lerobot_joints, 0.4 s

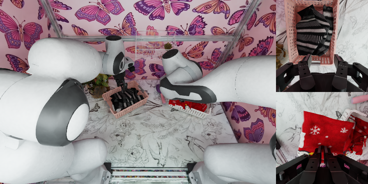R joints 1 -21 27 -148 -12 118 -100, 351 -191 245, -2 -38 -93, 100 -6 0, 5. L joints 14 -13 -30 -141 -9 129 0, 437 172 246, 0 0 -100, -82 -57 0, 50. Camera -136 61 890, 64 1 -77, 1 -100 0
{"right_j1.pos": 1.3, "right_j2.pos": -20.6, "right_j3.pos": 26.7, "right_j4.pos": -148.0, "right_j5.pos": -11.8, "right_j6.pos": 118.0, "right_j7.pos": -99.7, "right_grip.pos": 6, "left_j1.pos": 13.6, "left_j2.pos": -13.0, "left_j3.pos": -30.1, "left_j4.pos": -140.5, "left_j5.pos": -8.6, "left_j6.pos": 128.9, "left_j7.pos": -0.2, "left_grip.pos": 59}

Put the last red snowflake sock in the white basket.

{"right_j1.pos": -3.9, "right_j2.pos": -12.2, "right_j3.pos": 24.1, "right_j4.pos": -144.8, "right_j5.pos": -18.3, "right_j6.pos": 123.6, "right_j7.pos": -101.1, "right_grip.pos": 0, "left_j1.pos": 13.6, "left_j2.pos": -13.0, "left_j3.pos": -30.1, "left_j4.pos": -140.5, "left_j5.pos": -8.6, "left_j6.pos": 128.9, "left_j7.pos": -0.2, "left_grip.pos": 58}
